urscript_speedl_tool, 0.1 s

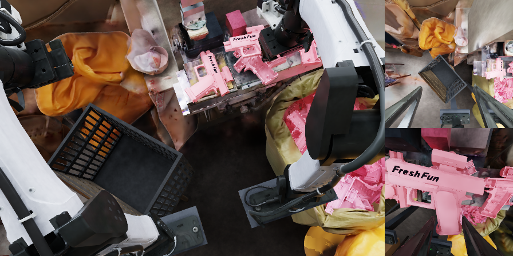R 128 607 391, -15 98 13, 92 9 39, 47. L -329 423 265, -14 88 45, 95 0 30, 92. Camera 694, -11 94 32, 99 12 0

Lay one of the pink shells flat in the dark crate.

speedl(in_tool([-0.005, -0.028, 0.008, 0.01, -0.02, -0.09]), a=5) # right
rq_move(164) # right
speedl(in_tool([0.000, 0.000, 0.000, 0.00, 0.00, 0.00]), a=5) # left
rq_move(0) # left
